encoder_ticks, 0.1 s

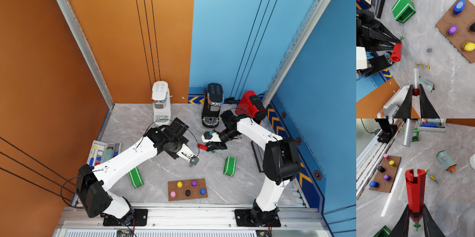R joints 16 107 83 -63 -46 -87, 302 -93 131, -17 69 -70, 97 25 1, 24. L joints -46 85 79 -53 1 87, 259 37 202, 34 -38 -86, -64 58 -50, 13. Camera -123 59 877, 64 1 -76, 1 -100 0
2233,3261,2987,1331,1528,1057,24,1527,3013,2945,1448,2063,3038,13

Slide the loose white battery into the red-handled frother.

2233,3261,2987,1331,1528,1057,1,1484,3021,3020,1424,1962,3152,0
